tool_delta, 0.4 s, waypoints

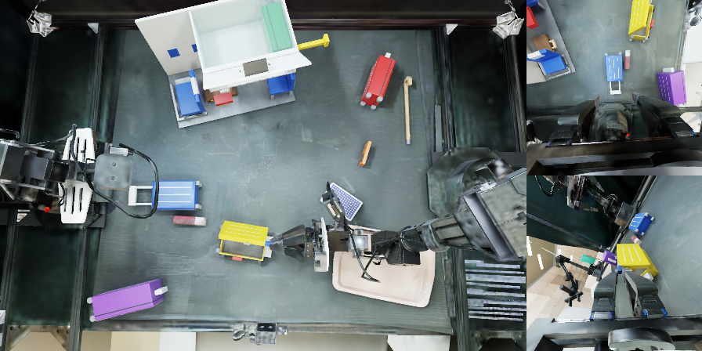R 14 779 -13, -100 6 4, 7 88 48, 6. L -277 662 99, 30 95 0, 0 0 -100, 62. Camera 867, -1 99 17, 100 1 0

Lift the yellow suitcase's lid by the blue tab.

R521504494504500533494 L500500500500500500500
